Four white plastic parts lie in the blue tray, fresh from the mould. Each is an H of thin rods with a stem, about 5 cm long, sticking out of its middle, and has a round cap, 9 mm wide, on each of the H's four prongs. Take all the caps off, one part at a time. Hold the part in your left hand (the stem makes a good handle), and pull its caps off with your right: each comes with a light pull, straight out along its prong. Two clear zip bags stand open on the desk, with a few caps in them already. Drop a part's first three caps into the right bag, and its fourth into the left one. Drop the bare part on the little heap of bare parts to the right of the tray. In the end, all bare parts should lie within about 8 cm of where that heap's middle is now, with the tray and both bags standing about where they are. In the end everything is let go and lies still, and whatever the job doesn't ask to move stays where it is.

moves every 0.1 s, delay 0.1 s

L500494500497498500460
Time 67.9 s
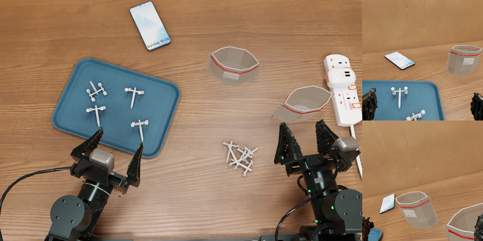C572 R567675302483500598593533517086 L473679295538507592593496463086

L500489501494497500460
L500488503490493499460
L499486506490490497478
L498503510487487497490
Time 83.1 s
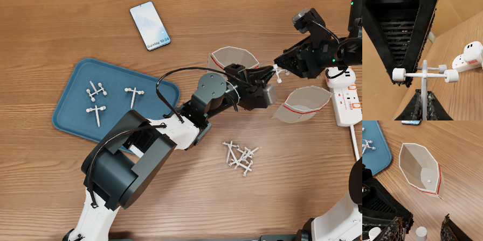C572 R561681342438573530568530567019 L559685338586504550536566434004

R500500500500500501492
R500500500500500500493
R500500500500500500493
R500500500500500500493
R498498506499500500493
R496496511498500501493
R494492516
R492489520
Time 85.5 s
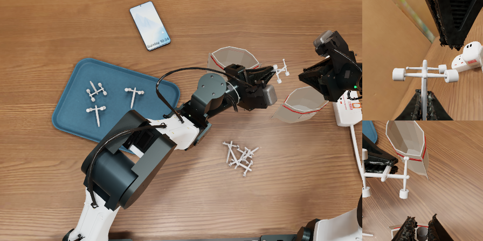C572 R576687332445573541570512571008 L559686338587504550535566433004

R521521482510496495493
R516515486509496496493
R509505494507497498493
R505499498505497499493
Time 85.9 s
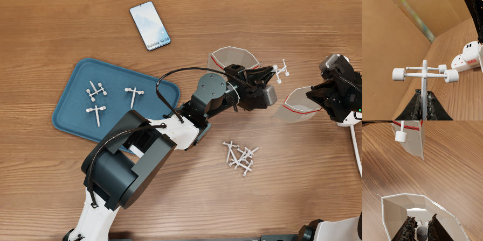C572 R581694326448573544569504573008 L559686338587504550535566433004

R504495503504498500521
R504493504504499500521
R497489507501499502515
R490485510498500503500
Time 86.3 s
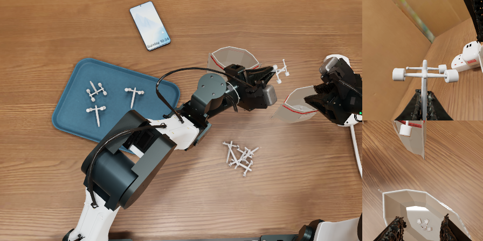C572 R581694325448573544568503573028 L559686338587504550535566433004

R481477516495501504500
R473472521492501506500
R464466524488503508500
R460464527485504509500
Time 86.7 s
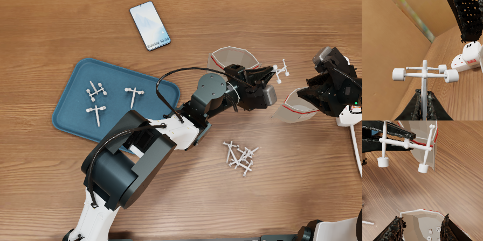C572 R571685328443573537566513574028 L559686338587504550535566433004

R464471525487505508500
R474481522490505507500
R483490516491505506500
R486494514493504505500
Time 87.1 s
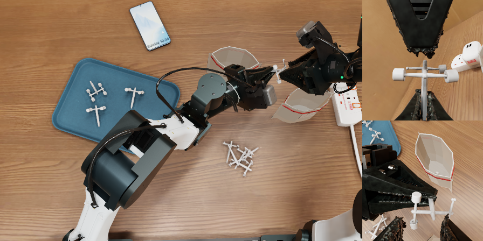C572 R561676333439573531566525571028 L559686338587504550535566433004

R487494513495503504500
R491495511496502503500
R493500510497501502500
R494505510
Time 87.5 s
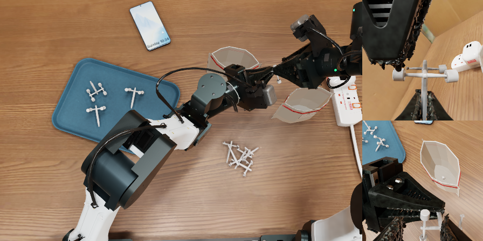C572 R557674334438573529567530568028 L559686338587504550535566433004

R494508509500501501500
R494510509
R494513504
R495511502
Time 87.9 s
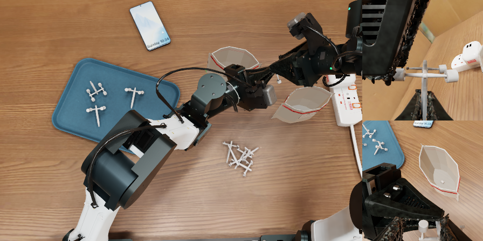C572 R556676336437572530567530568028 L559686338587504550535566433004

R498508503
R499506503
R500505503
R500505503
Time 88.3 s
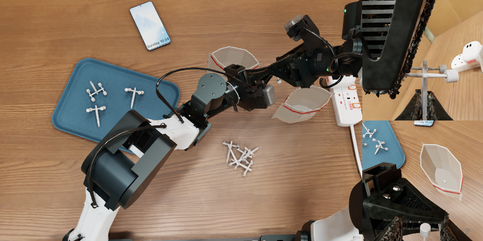C572 R555677335437572530567530568028 L559686338587504550535566433004

R500505503
R500504503
R499505502
R500505502
R500504502
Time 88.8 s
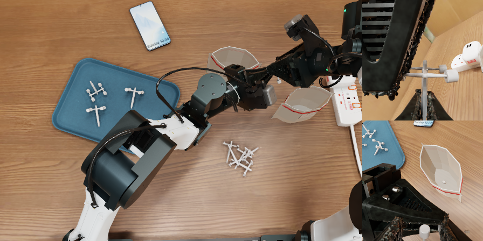C572 R555677336437572530567530568028 L559686338587504550535566433004

R501503501
hold
hold
hold
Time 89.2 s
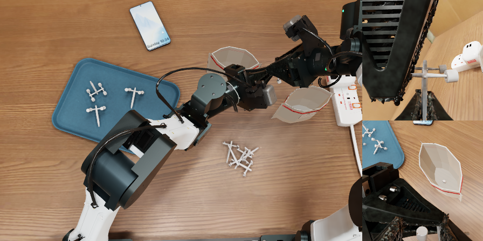C572 R555678336437572529567531567028 L559686338587504550535566433004

R500499501500500499472
R500499501500500499472
R500499501500500499493
R500499501501500500493
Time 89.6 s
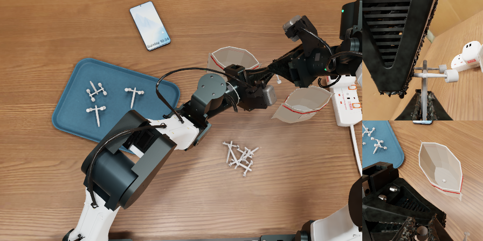C572 R555678336438572529567531567008 L559686338587504550535566433004

R500498501501500500493
hold
R498491506
R496484510502500499493
R494480514
R493478516504500500493
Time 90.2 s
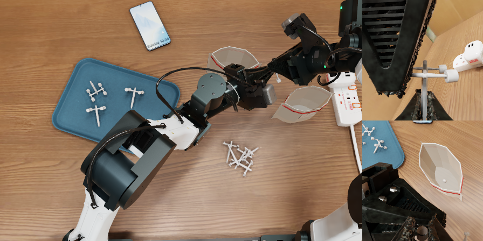C572 R554677337438573528567531567008 L558685338586504551536566434004

R494478516 L501502500
R495483512 L501502500
R502480509 L501502500
R509476506501501502493 L501502500
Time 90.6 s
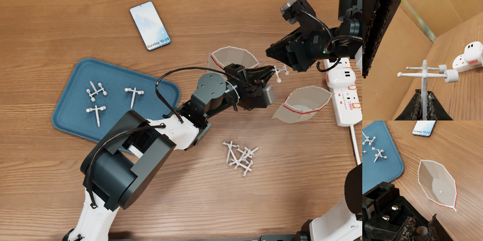C572 R552670342438573529567530568008 L558685338586504550536566434004

R521483496506500500493 L501502501
R530493486509499499493 L500502501
R527497483508499499493 L500502501
R524503482510498498493 L501502501
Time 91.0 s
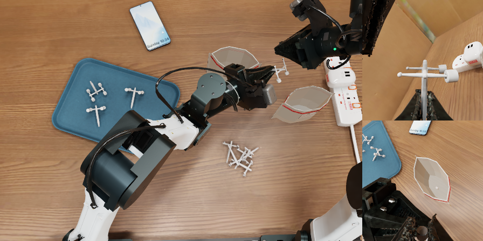C572 R560670340440574531569528566008 L558685338586504550536566434004

R522509482512497497493 L501502500
R527518478511497496493
R521512483509497497493
R520513483510496497493
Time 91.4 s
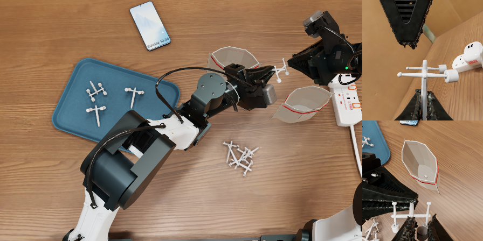C572 R566675337443574536570520569008 L558685338586504550536566434004

R521515482512496496493 L500502501
R525520478512497496493
R526521478512496496493
R526521479511496495493
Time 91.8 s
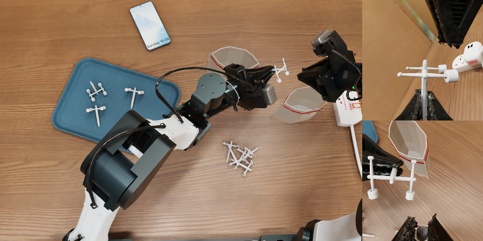C572 R575685332447573542570510571008 L558685338586504550536566434004

R518513483510496497493
R513507486509496497493
R510504488509496498493
R507500490508497499493
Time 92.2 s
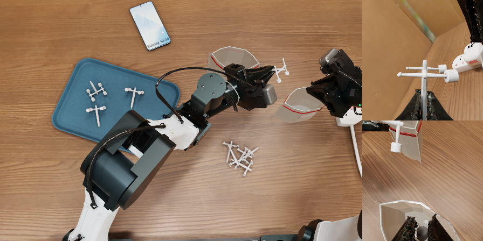C572 R580691328449573545569504572008 L558685338586504550536566433004

R503497492506497500493
R500491495506498501521
R500487497506498501521
R492485496504499504515
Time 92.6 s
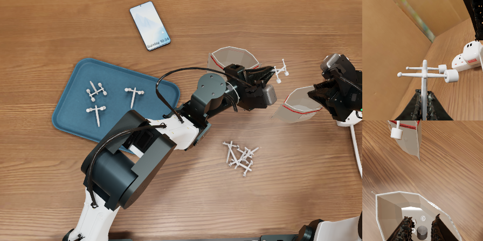C572 R582693327449573546568501573027 L559686338586504550536565433004

R485484495502499507500
R477480494501500512500
R470478493499501516500
R461472493499502521500
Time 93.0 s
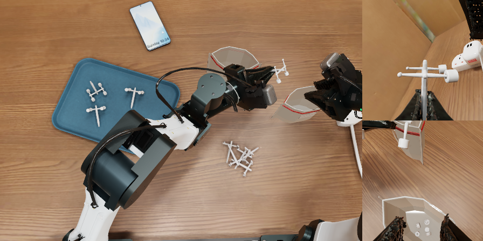C572 R579691327446571546568505573028 L558686338586504550536566433004

R456468493498503525500
R458472494497503524500
R463477495497503521500
R470483495496503517500
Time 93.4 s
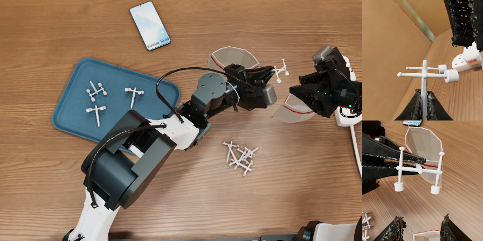C572 R567683328435560547568519571028 L559686338586504550536566433004

R478487494496502513500
R484493495497501510500
R488499497498501506500
R489502497498500505500
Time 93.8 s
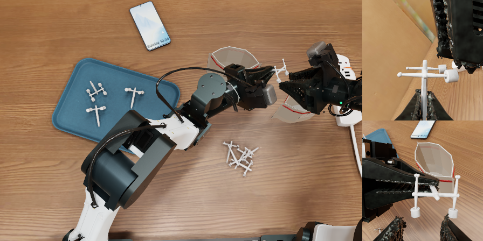C572 R562682329431556547568526569028 L559686338586504550536566433004

R491503497498500504500
R493506497497500503500
R493508498497500502500
R493510498497500502500
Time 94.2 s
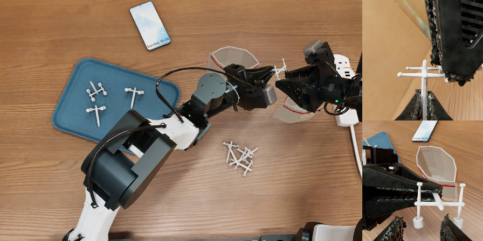C572 R560682330431555547568527569028 L559686338586504550536566433004

R495510497497500502500
R497509495496501501500
R498507495497501501500
R498506495
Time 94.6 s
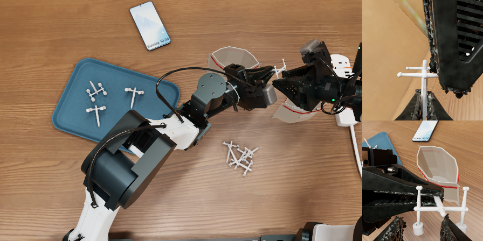C572 R559683331430555546568528568028 L559686338586504550536566433004

R498506495
R498505495
R499503496
R499500498
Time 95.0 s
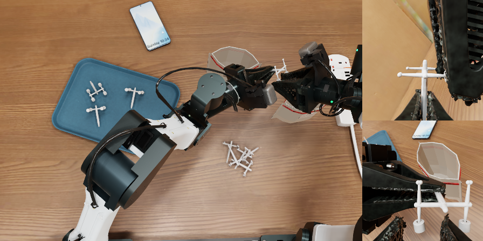C572 R559685330430556545568530567028 L559686338586504550536566433004

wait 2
R500498500
R500498500
R500498500
R500498500
R500498500
R500498500
R500498500
R500498500501499500472
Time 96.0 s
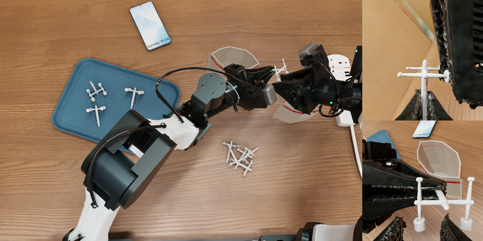C572 R559685330430556545568531567028 L559686338586504550536566433004

R500498500501499500472
R500498500501500500492
R501498500501500500493
R501499500501500500493
R504497496503500500493
R507496492505500500493
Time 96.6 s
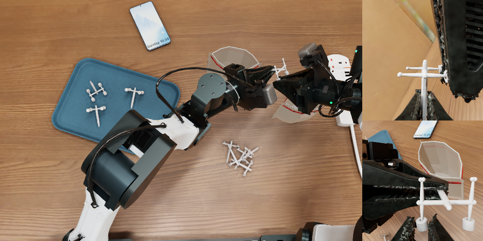C572 R559685329430555545567530567009 L559686338586504550536566434004

R507500488504499501493
R508505487503499501493
R507509485 L497500504
R508512483500499502493 L495501506500497500497
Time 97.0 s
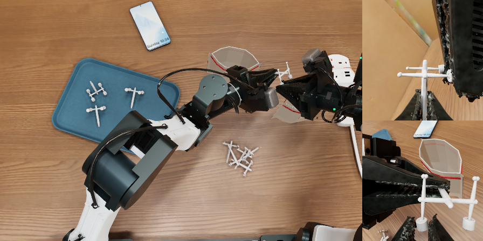C572 R560686326430554547568528568009 L560685336588503547534566433004

R511504484 L496500505
R514498486501499501493 L498501503
R521482491505499499493 L500501500
R527469496508498497493
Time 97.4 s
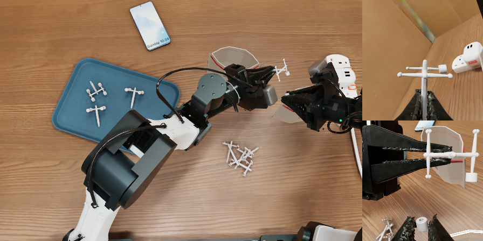C572 R565687319430555545568533566009 L559685338587503550536566434004

R534476512514497492493
R537489524520495488493
R531505521515495489493
R526523516511496491493
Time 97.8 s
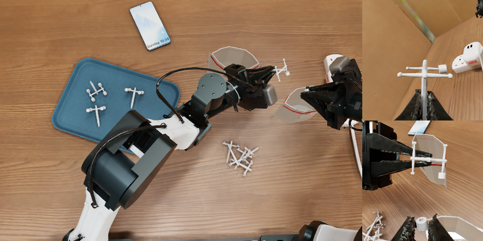C572 R575683323433554551569518571009 L559685338587504550536566434004

R523531512511496491493
R516527506506497494493
R510527500502498496493
R510522502502498496493
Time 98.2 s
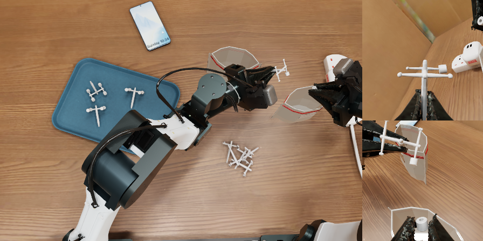C572 R580688326436554555567503574009 L559686338587504550536566434004

R509518501
R507516499
R505510499498501500521
R505506500498501500521
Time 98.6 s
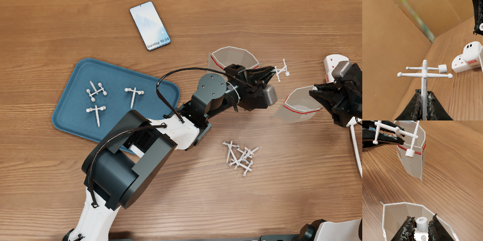C572 R581690327437554556566499575014 L559686338587504550536566434004

R500504503496501502514
R495501505494501503500
R489497508491502505500
R484493512488503508500
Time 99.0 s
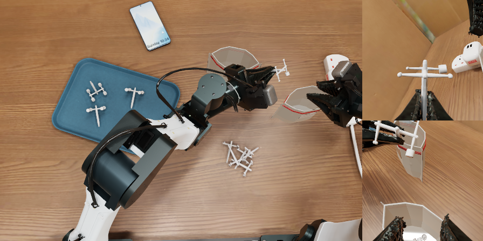C572 R580690327436554555566501575028 L559686338587504550536566434004

R479488516485504510500
R478488516482505511500
R485493513485505509500
R488498515487505507500
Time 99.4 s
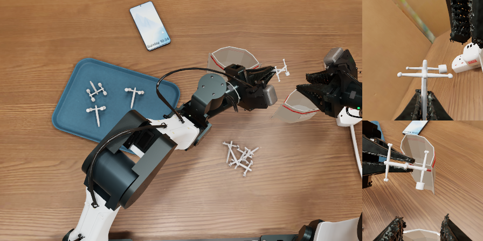C572 R572684330431554549565516574028 L559686338587504550536566434004

R488501515489505506500
R487502516490504505500
R491502515492504504500
R494505513494503502500
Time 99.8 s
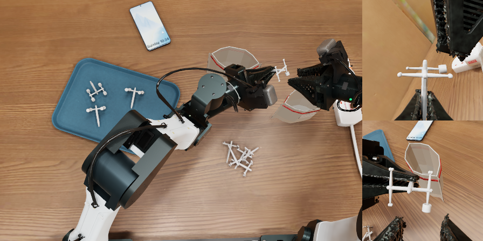C572 R568683332430553547566524571028 L559686338587504550536566434004

R495508511495503501500
R495510509495502501500
R495513507494502501500
R495516506493502501500
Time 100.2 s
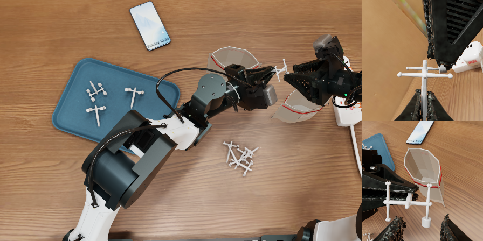C572 R566683335429553547566526570028 L559686338587504550536566434004

R495517505493502501500
R496517503493502500500
R498516501494502500500
R499516500494501500500
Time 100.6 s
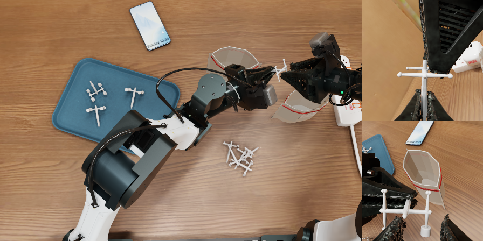C572 R565684336430553547567526570028 L559686338587504550536566434004

R499515500494501500500
R499514500494501500500
R499514500494501500500
R500512500495501500500
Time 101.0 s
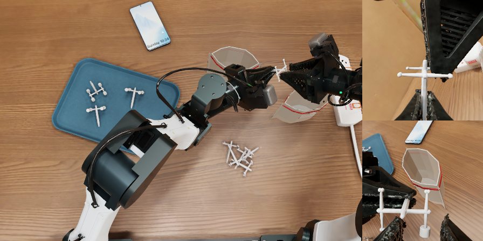C572 R564686336430554546567528569028 L559686338587504550536566434004

R500507500497501500500
R500504499
R499502499
hold
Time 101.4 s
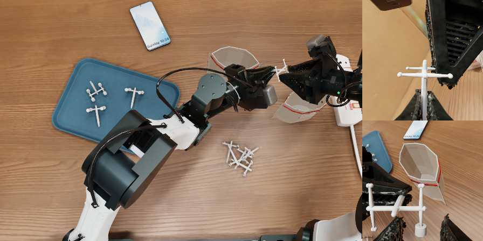C572 R565687336430555546568530567028 L559686338587504550536566434004

hold
hold
hold
R500499500500500500472
R500499500500500500472
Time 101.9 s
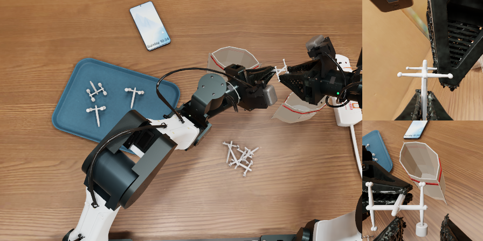C572 R564688336430556545568530567008 L559686338586504550536566434004

R500499500500500500493
R501499501501500501493
R501499501500500501493
R504498496502500501493
R508496492505500501493
R509500488505499501493
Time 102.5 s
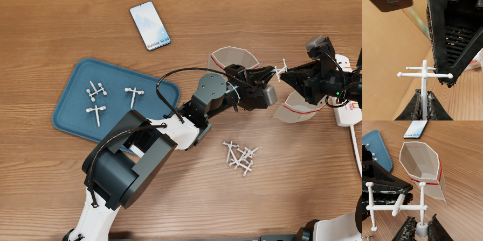C572 R564688336430556545568530567008 L559686338587504550536566433004

R510502485505499501493 L499498500
R509501484505498500493 L499497500
R510499484505499500493 L499497500
R515485486507499499493 L499497500
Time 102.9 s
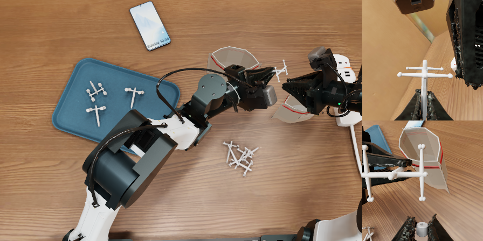C572 R567693331430556544568533566008 L559686338587504550535566433004

R519473489509499499493 L499497500
R520460492511498498493 L498505492496497502497
R519450497513498497493 L497512485492495503497
R515449502515497495493 L493516478488491505497
